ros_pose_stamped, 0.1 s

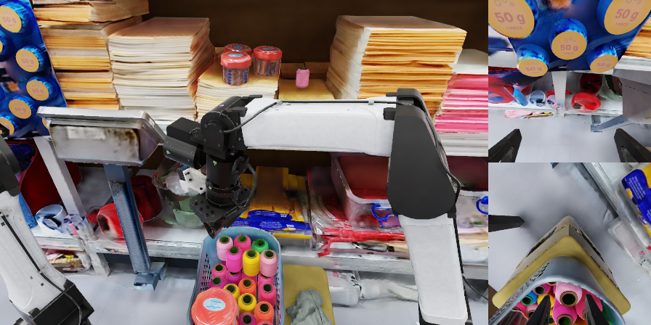R 167 70 -108, 13 12 -98, 74 -67 1, 36. L 278 577 40, 83 -4 -56, -1 -100 6, 94. Camera -246 -4 305, 84 5 -53, 5 -100 -2
right_pose: {position: {x: 0.1672, y: 0.0697, z: -0.1081}, orientation: {x: -0.910, y: -0.404, z: -0.084, w: 0.031}}
right_gripper: {position: 0.0360}
left_pose: {position: {x: 0.2778, y: 0.5767, z: 0.0399}, orientation: {x: 0.882, y: 0.010, z: 0.470, w: 0.028}}
left_gripper: {position: 0.0945}

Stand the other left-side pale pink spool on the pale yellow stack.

right_pose: {position: {x: 0.1625, y: 0.0644, z: -0.1043}, orientation: {x: -0.912, y: -0.401, z: -0.075, w: 0.032}}
right_gripper: {position: 0.0359}
left_pose: {position: {x: 0.2778, y: 0.5766, z: 0.0400}, orientation: {x: 0.882, y: 0.009, z: 0.470, w: 0.028}}
left_gripper: {position: 0.0946}
